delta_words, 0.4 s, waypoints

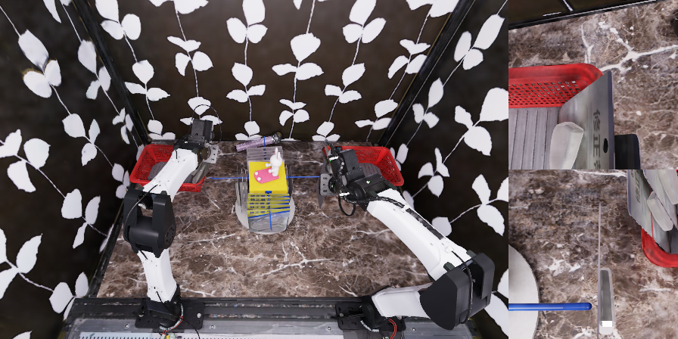R 252 659 483, -1 75 66, 100 0 1, 2. L -183 695 650, -9 73 68, 98 19 -8, 19. Camera 874, 1 78 63, 100 -1 0

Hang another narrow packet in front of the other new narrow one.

R left 5 down 4 near 1 tipnear 1 ccw 1 close 2 L down 17 near 3 tipaway 0 open 1
